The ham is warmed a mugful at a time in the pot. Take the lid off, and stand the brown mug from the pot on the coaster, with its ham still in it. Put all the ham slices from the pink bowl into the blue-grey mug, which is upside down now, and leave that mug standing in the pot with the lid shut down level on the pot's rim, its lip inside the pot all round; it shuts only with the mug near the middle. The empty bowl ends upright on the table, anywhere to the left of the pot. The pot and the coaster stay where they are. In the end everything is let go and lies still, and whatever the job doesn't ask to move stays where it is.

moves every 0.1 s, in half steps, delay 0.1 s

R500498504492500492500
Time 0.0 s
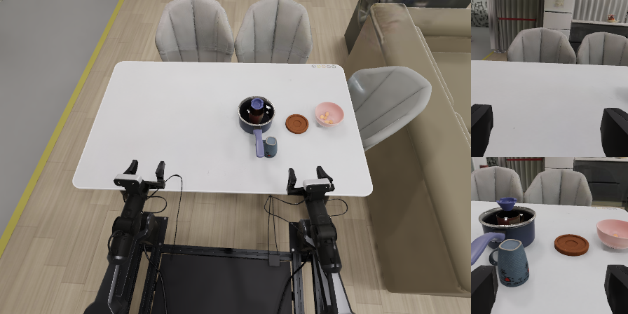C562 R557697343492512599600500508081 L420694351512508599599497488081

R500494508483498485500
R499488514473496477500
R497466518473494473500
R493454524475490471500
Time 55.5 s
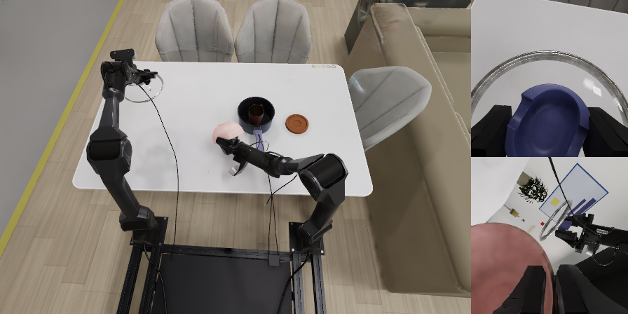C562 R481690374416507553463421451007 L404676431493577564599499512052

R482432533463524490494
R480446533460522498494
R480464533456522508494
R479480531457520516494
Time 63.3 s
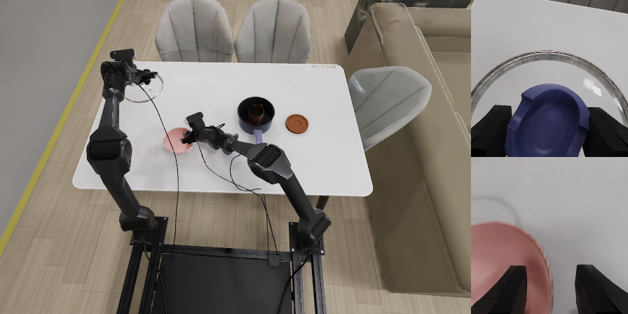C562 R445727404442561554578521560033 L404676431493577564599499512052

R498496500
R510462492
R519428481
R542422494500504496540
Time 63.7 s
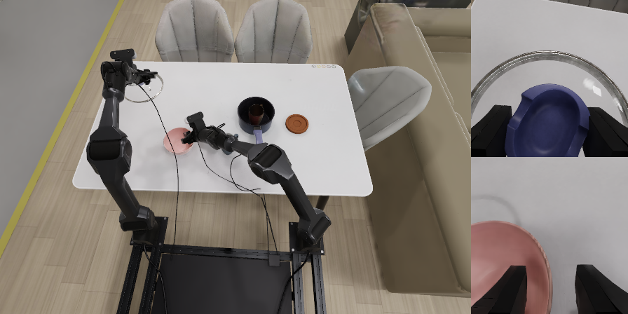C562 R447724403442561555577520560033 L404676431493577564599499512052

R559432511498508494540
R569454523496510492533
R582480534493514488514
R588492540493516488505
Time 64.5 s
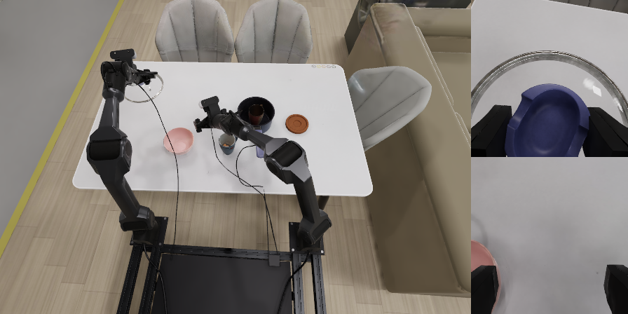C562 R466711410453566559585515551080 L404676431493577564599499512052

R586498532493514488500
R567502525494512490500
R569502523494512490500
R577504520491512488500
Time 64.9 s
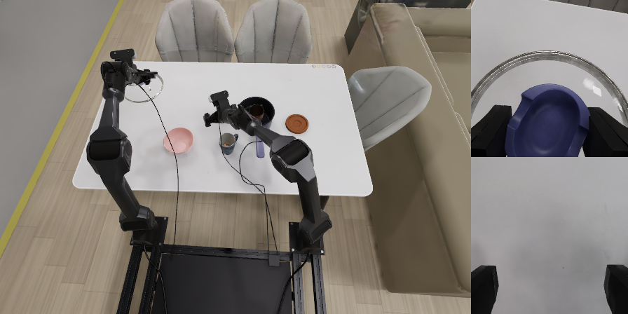C562 R477709414460569560589513545080 L404676431493577564599499512052

R589502524491514486500
R573504518491512488500
R573504514491512488500
R579504512491512488500
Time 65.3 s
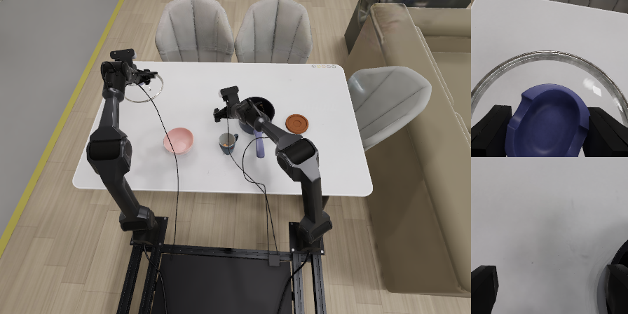C562 R487707417466572561592511539080 L404676431493577564599499512052

R593502513489514487500
R575506510491512488500
R576508506489512489500
R578508504489512489500
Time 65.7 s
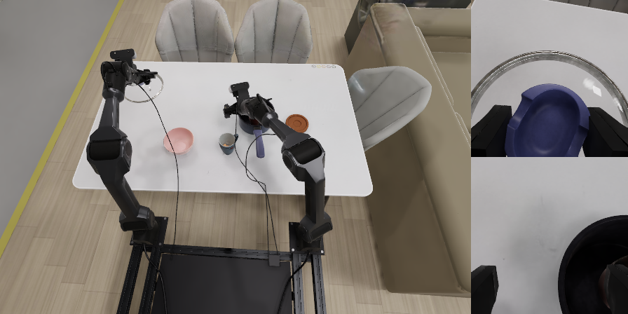C562 R499705420473575561594508532080 L404676431493577564599499512052

R582508504487514487500
R576510502489512489500
R564512499489510489500
R554510497492508490500
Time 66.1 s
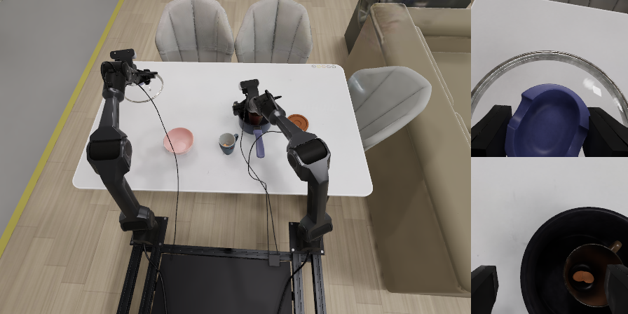C562 R510703421481577560597505525080 L404676431493577564599499512052

R548514496490506490500
R542516496490506492500
R538518496490506492500
R532516496492504494500
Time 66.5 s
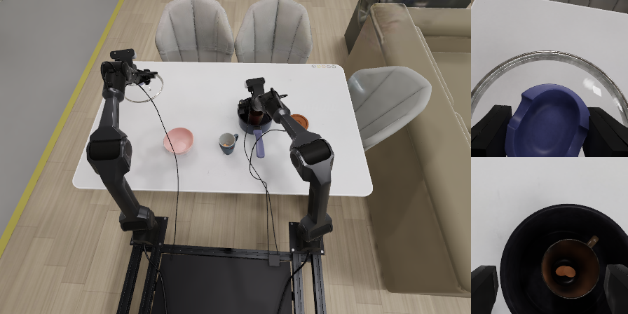C562 R515702421484579560598503522080 L404676431493577564599499512052

R530516497492504494500
R530516497492504494500
R530518495492504492500
R524520495492504494500
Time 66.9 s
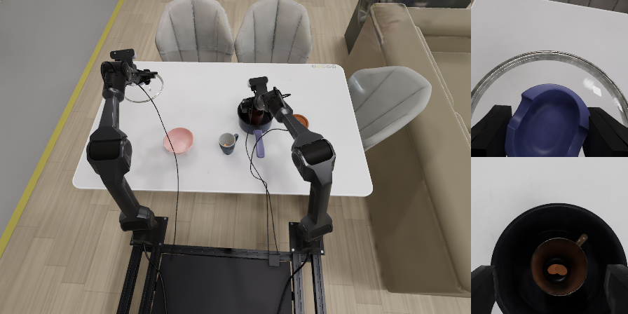C562 R518702421486579560598503520080 L404676431493577564599499512052

R520520495492502494500
R516522495492502494500
R516522495492502494500
R514522495492502494500
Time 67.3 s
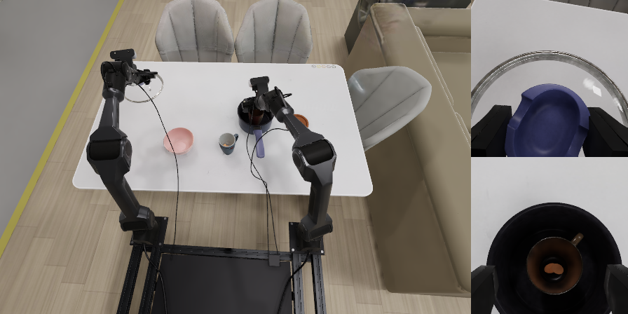C562 R519701421486579560598502520080 L404676431493577564599499512052

R514522495492502496500
R510520496494502496500
R508516498
R504514498
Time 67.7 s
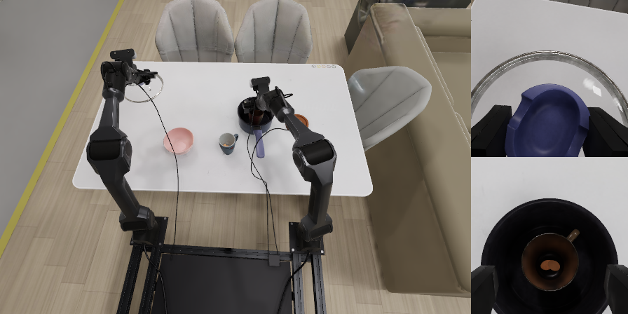C562 R520702420488580558598501519080 L404676431493577564599499512052

R502510500
R500506500
hold
hold
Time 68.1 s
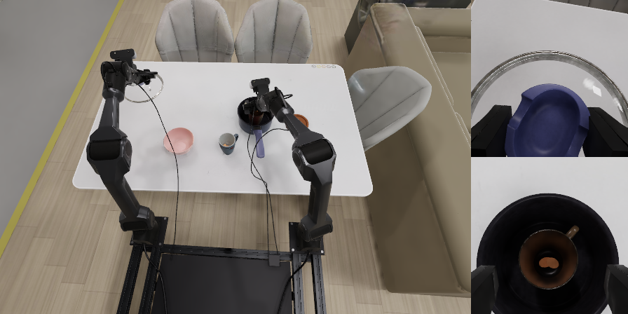C562 R521704420488581557598501519080 L404676431493577564599499512052

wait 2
R498500502
R498504502
R496514508
R495524512
R493538518
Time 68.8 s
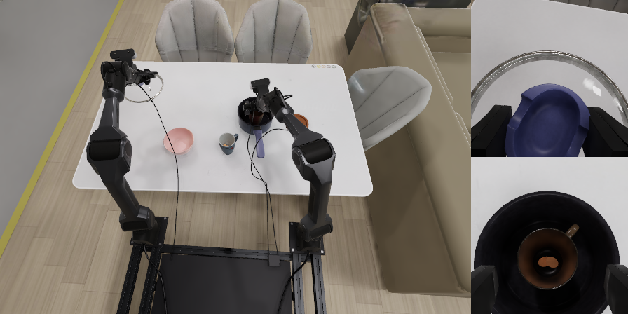C562 R521705420489582556598500519080 L404676431493577564599499512052

R491546522
R491552524
R493554524
R495544522
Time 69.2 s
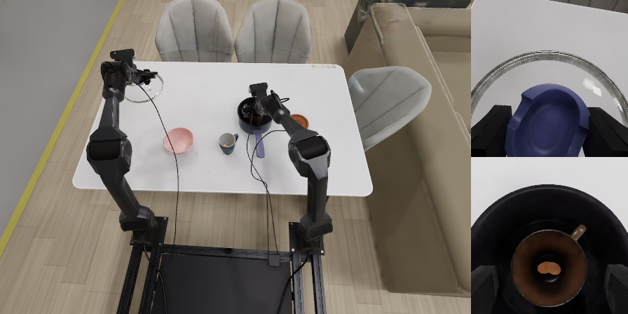C562 R520714423489582556598500519080 L404676431493577564599499512052

R495536518
R497520514
R496508510
R498498506504498502495
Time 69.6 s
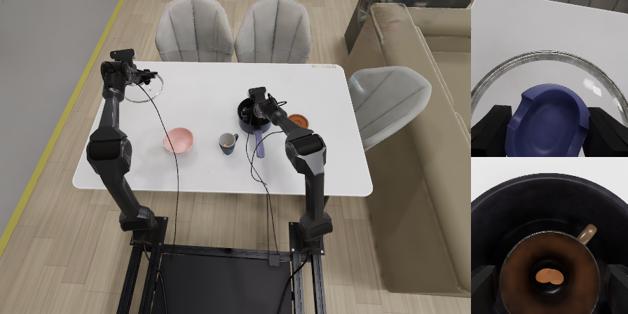C562 R519721425489582556598500519080 L404676431493577564599499512052

R498492504504498502495
R498492504
R498492504
R498492502
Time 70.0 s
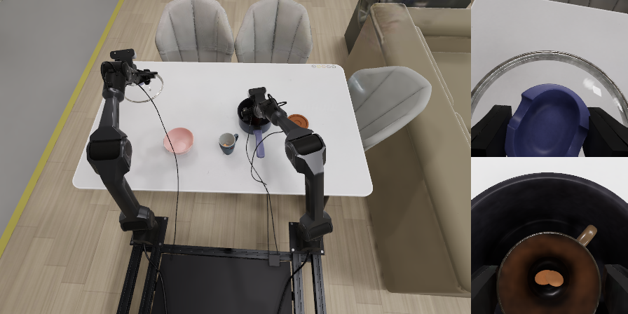C562 R519721426489582556598500519076 L404676431493577564599499512052

R498492502
R498494500
R498492500
R498494500500500502460
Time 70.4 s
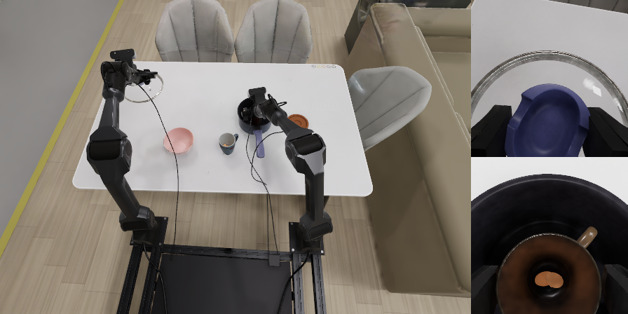C562 R519722426488582557598500520076 L404676431493577564599499512052

R498494500500502502460
R500494500500500500460
R500494502500500500460
R500496500500500500460
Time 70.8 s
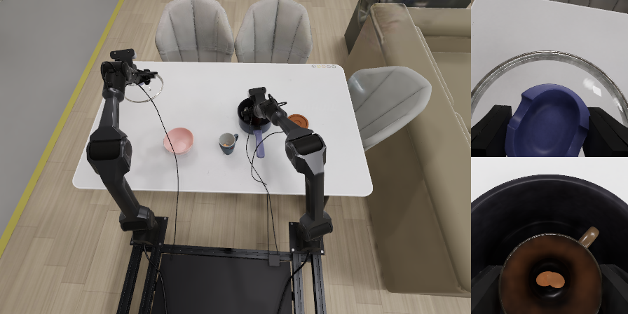C562 R519721426488582557598500520068 L404676431493577564599499512052

R500496500
R500496500
R500470500
R500446500
R500418500
R500402500
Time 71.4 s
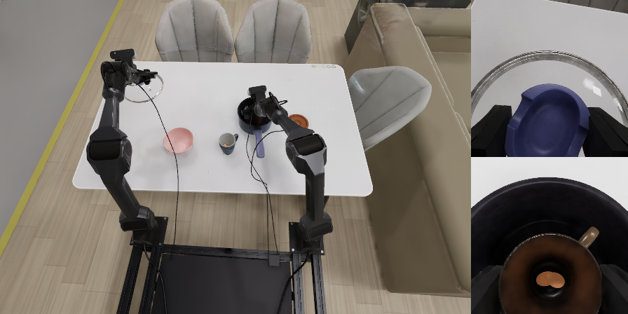C562 R519716425489582555598500519068 L404676431493577564599499512052

R500398498
R502400498
R502410498
R502416496502500500490
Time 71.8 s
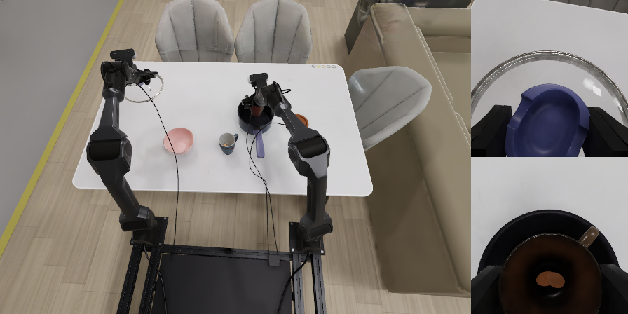C562 R519699426488582556598501520068 L404676431493577564599499512052

R502446498
R500474500
R500492502
hold
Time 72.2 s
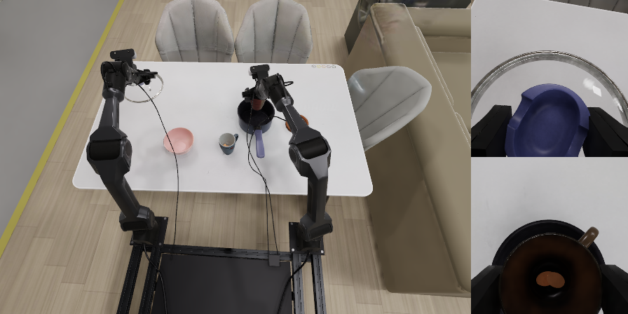C562 R519693425488582556598501519068 L404676431493577564599499512052

R498498502
R498496504
R498498504
hold
hold
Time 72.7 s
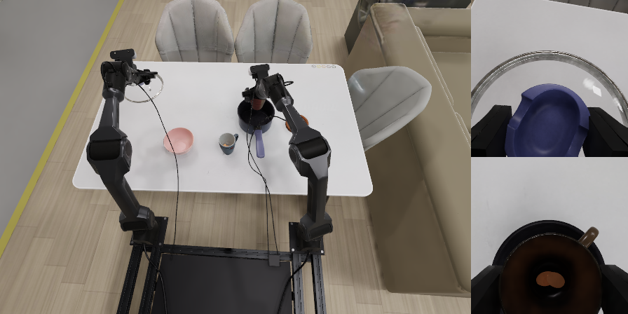C562 R519693425488582557598501519068 L404676431493577564599499512052

hold
R528496507502504500490
R559490511500508500490
R559490511500508500490
R571492509500510500490
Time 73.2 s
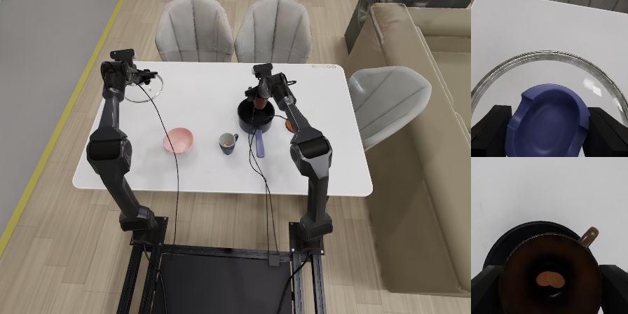C562 R526693427490582557599500517068 L404676431493577564599499512052

R574496502500512500490
R582500502500512500490
R588512500500512500490
R586520498500512500490
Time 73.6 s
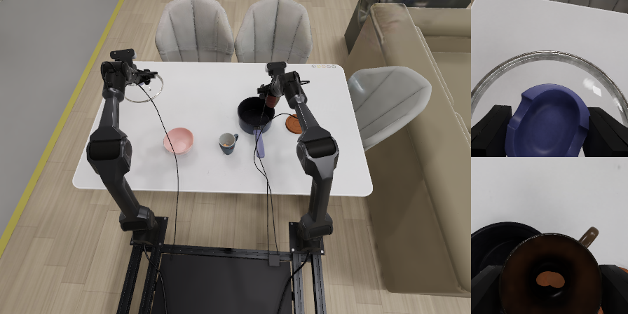C562 R539692428494582557599500510068 L404676431493577564599499512052

R584524496500514502490
R580530494502514502490
R578536492502512502490
R576540490502512502490
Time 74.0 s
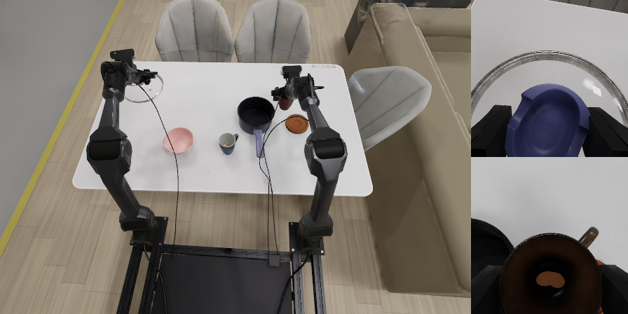C562 R553697427499582558600500502068 L404676431493577564599499512052

R572546488502512502490
R567552487502512502490
R557550487502510502490
R544552490502508502490
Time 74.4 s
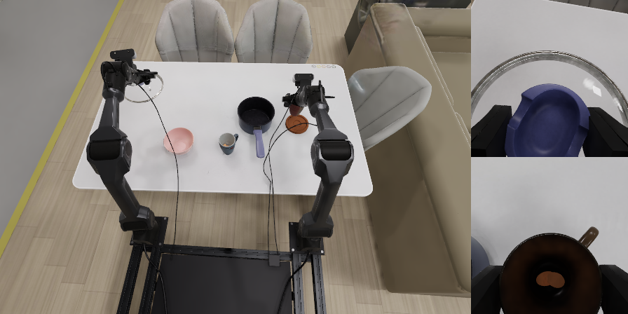C562 R565706425503582558600500496068 L404676431493577564599499512052

R532550492502506502490
R522546495
R512532497
R506534500
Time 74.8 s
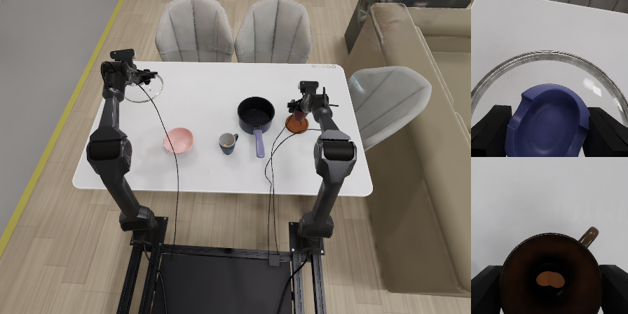C562 R569711423504581559600500494068 L404676431493577564599499512052

R502536500
R500540500
R500540498
R500536498
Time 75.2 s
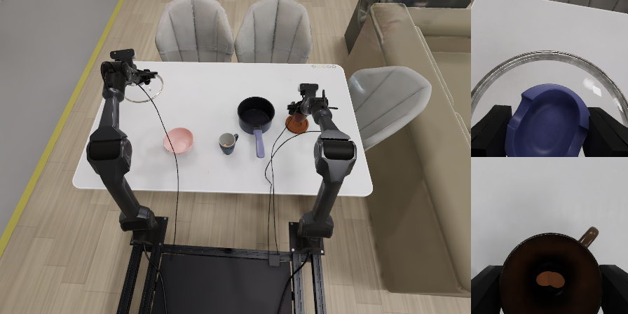C562 R569715424504581559600500494068 L404676431493577564599499512052

R500532498
R500532498
R500530498
R500526498
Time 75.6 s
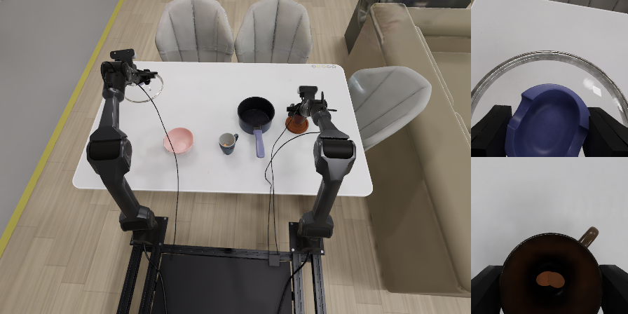C562 R569717424504580559600500494068 L404676431493577564599499512052

R500520498
R500516498
R500516496
R500516496
R500516498
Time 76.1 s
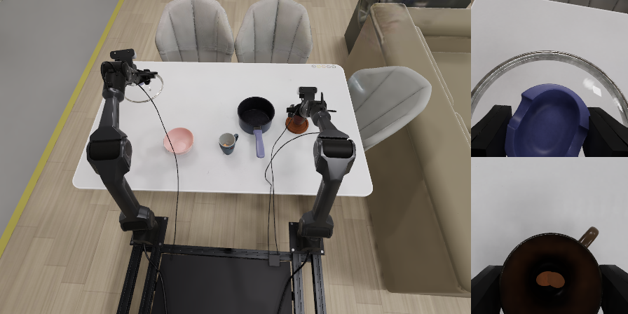C562 R569718424504580559600500494068 L404676431493577564599499512052

R500514498
R502508498
R502504498
hold
